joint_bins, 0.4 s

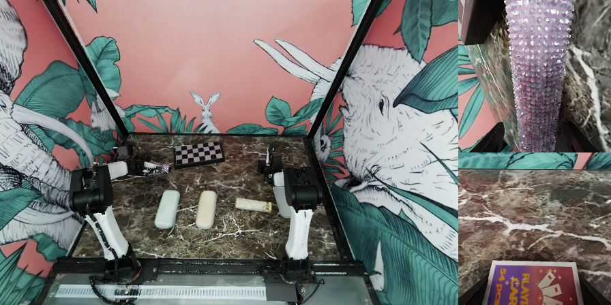R joints 4 122 60 26 4 3, 525 -284 13, 81 -2 -59, -3 -100 0, 81. L joints 9 115 69 -5 17 112, 492 360 33, 64 -16 -75, -73 20 -66, 63. Camera -119 -60 889, 63 -1 -77, 1 -100 1

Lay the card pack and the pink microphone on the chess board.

128 128 128 129 128 128 186 128 131 130 127 128 128 126
